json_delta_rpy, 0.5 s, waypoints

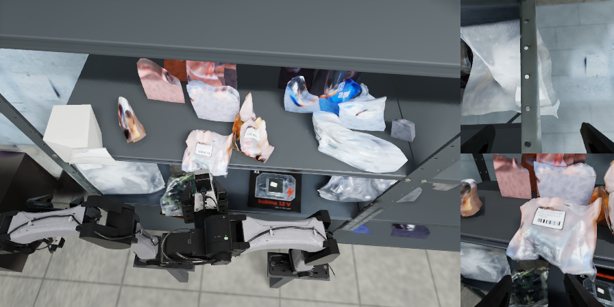R 112 89 781, 95 22 -24, 23 -97 -2, 57. L 107 515 598, 83 1 -56, 1 100 4, 92. Camera -179 15 1444, 50 1 -87, 6 -100 2

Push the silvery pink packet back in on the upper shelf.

{"right": {"position": {"x": 26.8, "y": 0.1, "z": 2.8}, "rotation": {"roll": 0.4, "pitch": 0.0, "yaw": -4.0}, "grip": 0.61}, "left": {"position": {"x": 0.1, "y": -0.1, "z": 0.2}}}
